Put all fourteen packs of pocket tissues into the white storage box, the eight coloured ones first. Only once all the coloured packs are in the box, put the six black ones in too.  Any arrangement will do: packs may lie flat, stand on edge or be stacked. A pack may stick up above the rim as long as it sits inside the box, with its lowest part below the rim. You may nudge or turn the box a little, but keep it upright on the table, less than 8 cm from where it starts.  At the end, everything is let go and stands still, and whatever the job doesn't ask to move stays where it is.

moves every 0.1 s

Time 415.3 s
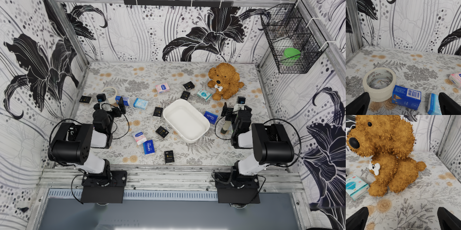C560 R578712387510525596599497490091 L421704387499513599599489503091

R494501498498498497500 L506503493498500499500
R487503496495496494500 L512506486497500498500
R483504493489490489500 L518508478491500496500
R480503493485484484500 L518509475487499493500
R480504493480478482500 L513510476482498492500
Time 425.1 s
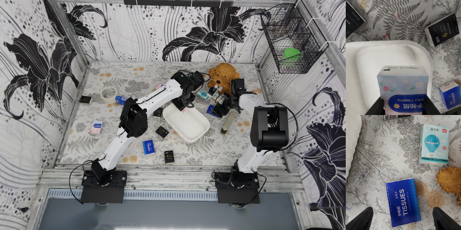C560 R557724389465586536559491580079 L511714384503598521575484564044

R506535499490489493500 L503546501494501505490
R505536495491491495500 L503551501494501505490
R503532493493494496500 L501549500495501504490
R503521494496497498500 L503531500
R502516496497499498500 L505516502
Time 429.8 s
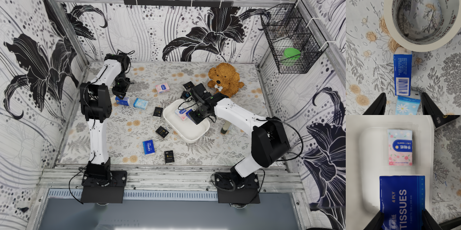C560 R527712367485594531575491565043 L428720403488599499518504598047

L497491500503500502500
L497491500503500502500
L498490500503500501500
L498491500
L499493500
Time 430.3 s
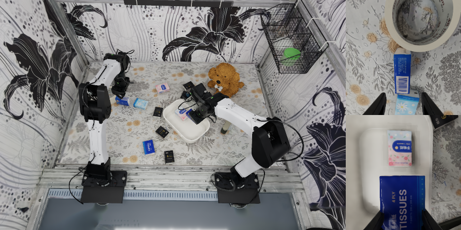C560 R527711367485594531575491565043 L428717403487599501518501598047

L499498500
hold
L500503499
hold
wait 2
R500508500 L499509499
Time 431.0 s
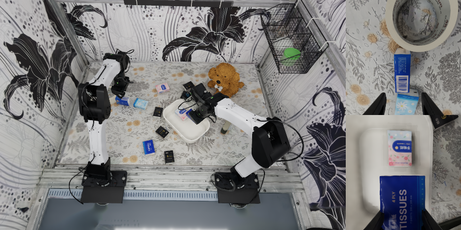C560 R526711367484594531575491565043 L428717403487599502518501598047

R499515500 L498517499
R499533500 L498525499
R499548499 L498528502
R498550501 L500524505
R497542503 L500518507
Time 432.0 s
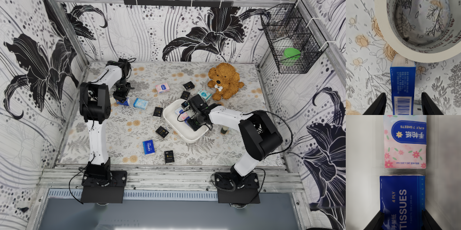C560 R526730367484594531575491565043 L428728402487599502518500598047

R502506499 L500504500
R502506498 L500504500
R503506498 L500504499
R502504499 L500504500
R501502499 L500504500
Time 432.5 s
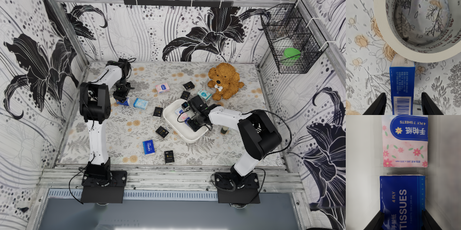C560 R526731366485594531575491565043 L428728402487599503518500598047

L501504499
L501504499
L500504500
L500503500
hold
hold
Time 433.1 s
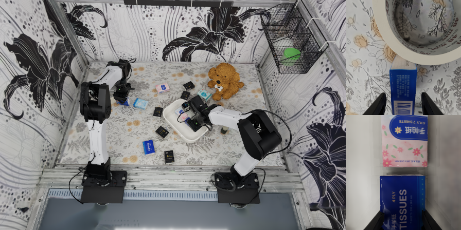C560 R526731366485594531576491565043 L427729402487599501518501598047

hold
hold
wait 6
R500500500500499500515 L500498501500500500464
R500500500500499500515 L500499500500500500464
R500500500500499500510 L500499500500500500481
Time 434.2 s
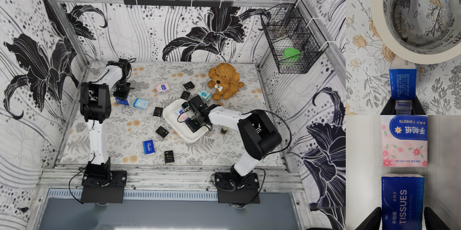C560 R526731366485594531576491565057 L428728403487599502518500598019

L500501498499500500493
L500501498499500500493
L500501498499500500493
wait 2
R500488500 L502490498
R500478500 L504479497499501500490
R503457501500501501500 L517463491499507500490
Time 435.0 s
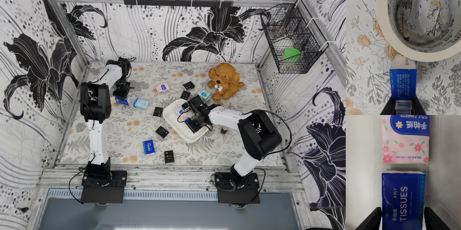C560 R527731365486595529575491565057 L428726402487599501518502598019

R505436503502502502500 L530451484499512500490
R522435503502507502500 L550450472498526499490
R542447498500512501500 L564446464498537497490
R569470492496520498500 L572451459499549495490
R582483489495525497500 L574458457499556494490
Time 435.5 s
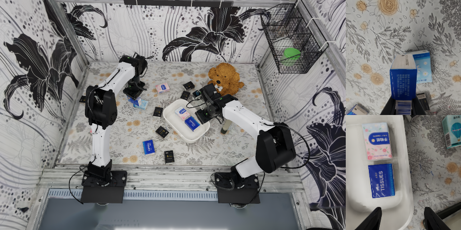C560 R540711368489593535585490553057 L451712392489599502556504583019

R587488489496529498500 L575470457499562493490
R589492487497532499500 L575479455499564494490
R585492488498532501500 L575485455500566495490
R580492489499532503500 L576486456501567495490
R559493491500525504500 L576485458504567494490
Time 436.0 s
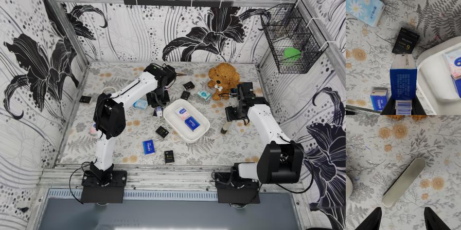C560 R576707366505593535599491509057 L482707374497600504599502514019

R539494493500518505500 L577483462506566493490
R515495495500508504500 L580483465508564493490
R504495497501503504500 L582487467509563494490
R499495498501501503500 L579499467507553497490
R499494499 L573507467505544499490
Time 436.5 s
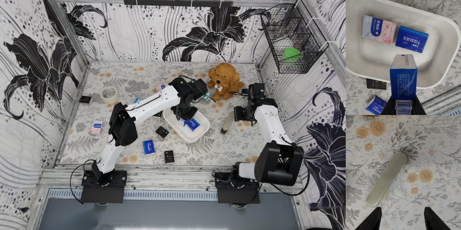C560 R583708365506594534600494499057 L515703357510599509580498440019

R499495499 L552512477503529500490
R499494499 L533512486502518500490
R500494499 L513506495502509500490
R500495500 L505500504502503499490
R500495501 L504497505502501498490
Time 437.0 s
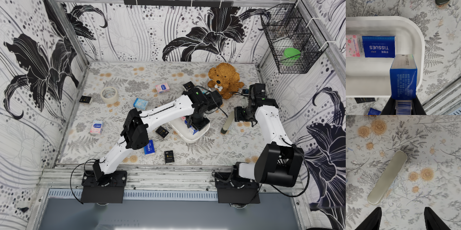C560 R582707364505594534600495499057 L526707350510599508565499424019

R500496502 L504497505502501498490
R500497502 L505498505502501498490
R500498502 L505498505502501498490
L504499505
L503500504
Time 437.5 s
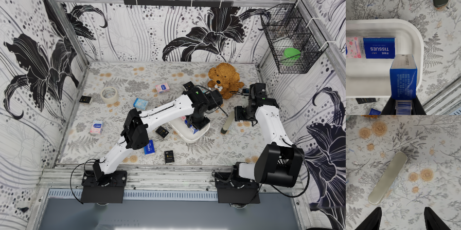C560 R582706364505594535600495499057 L526706351510599508564500423019

L502500503
L501500503
L501500502
hold
hold
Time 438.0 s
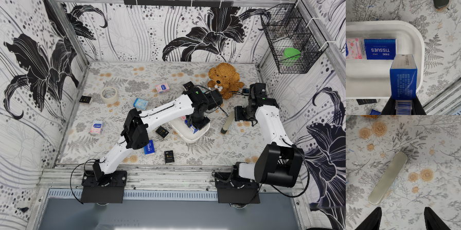C560 R582706364505594535600495499057 L526706351511599509564500423019

hold
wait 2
L501508500
L501516501
L502536502499500502490
L503550503498501503490
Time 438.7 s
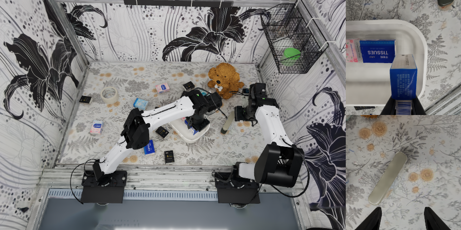C560 R582706364505594535600495499057 L527713352510599508564500423019

L505549503
L504547503
L503534501
L503522501
L503511501501500498514
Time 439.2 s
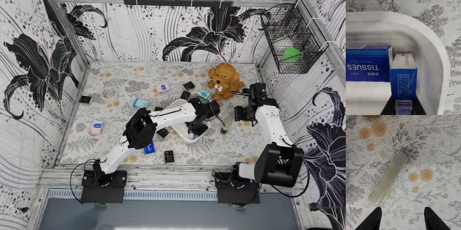C560 R582706364505594535600495499057 L528727353508599508564501423020

L501507500500500499514
L499504498500500500511
L497504498
L496504497
L495504496
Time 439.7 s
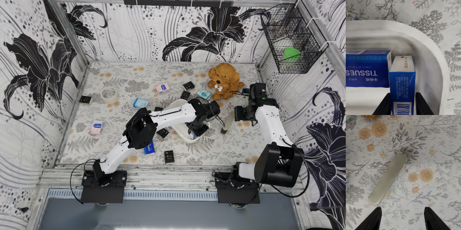C560 R582706364505594535600495499057 L528728353510599508564500423032

L496492497
L497480498
L499462499
L498448501
L484453508499496499500
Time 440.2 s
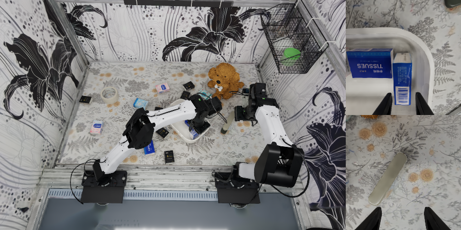C560 R582706364505594535600495499057 L529719354512599509564500423032

L467466514498494501500
L442482525495490504500
L431483533495488502500
L427481538496488500500
L430480539497489498500
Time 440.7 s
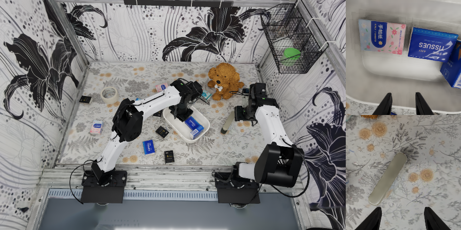C560 R582706364505594535600495499057 L504717368502600505576501436032

L435482538498490498511
L437485536497490498511
L436487535497490499534
L434487534497490500528
L433488533496490500534
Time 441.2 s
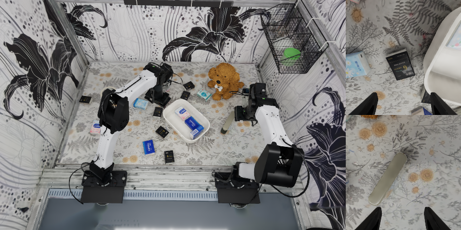C560 R582706364505594535600495499057 L476715387500600502588501452074

L434488534496490501520
L442492533497490500511
L447502529496490501500
L465518514495494501500
L482527505496497500500
